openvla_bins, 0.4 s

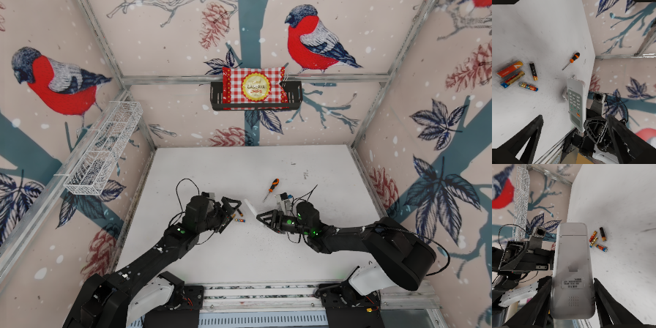R 60 214 812, -91 -5 41, 35 47 81, 56. L -45 179 800, 70 -12 70, 40 -75 -53, 89. Camera 875, 0 -64 -77

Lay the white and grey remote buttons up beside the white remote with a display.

136 112 130 107 117 150 110 142 115 133 140 157 118 246
